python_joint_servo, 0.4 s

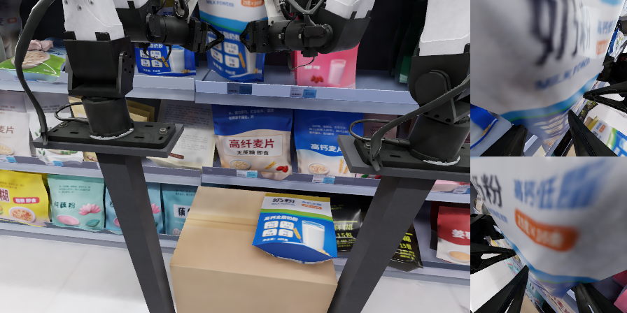R joints 41 105 28 67 4 0, 337 37 169, 78 61 -16, 62 -79 1, 60. L joints 1 93 15 65 43 13, 340 141 170, 73 -66 -16, -68 -73 -8, 54. Camera -362 3 282, 83 9 -56, 12 -99 1
right.servo_j([0.723, 1.830, 0.488, 1.177, 0.064, 0.001])
right.gripper.move(0.060)
left.servo_j([0.012, 1.620, 0.256, 1.141, 0.742, 0.235])
left.gripper.move(0.054)

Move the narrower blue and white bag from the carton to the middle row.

right.servo_j([0.691, 1.902, 0.660, 1.096, -0.125, -0.008])
right.gripper.move(0.055)
left.servo_j([-0.039, 1.775, 0.410, 1.110, 0.821, 0.180])
left.gripper.move(0.049)
